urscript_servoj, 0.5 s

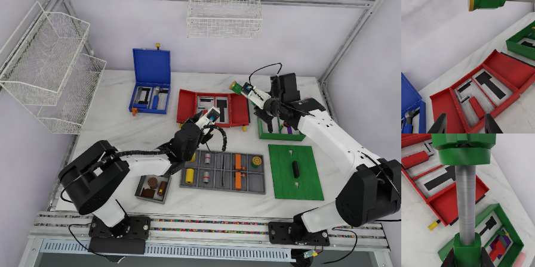R joints 19 88 72 -31 1 -42, 407 -164 199, 64 21 -74, 70 -54 46, 22. L joints -46 94 40 40 -26 21, 364 29 174, 92 -34 -22, -40 -81 -44, 37. Camera -110 45 853, 51 0 -86, 3 -100 2
servoj([0.3396, 1.5442, 1.2631, -0.5429, 0.0221, -0.7302]) # right
rq_move(196) # right
servoj([-0.7999, 1.6371, 0.6987, 0.6983, -0.4511, 0.3710]) # left
rq_move(155) # left

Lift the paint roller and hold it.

servoj([0.2675, 1.7381, 1.4316, -0.7675, 0.0830, -0.3693]) # right
rq_move(255) # right
servoj([-0.7352, 1.8764, 1.0394, 0.2438, -0.5061, -0.1092]) # left
rq_move(158) # left
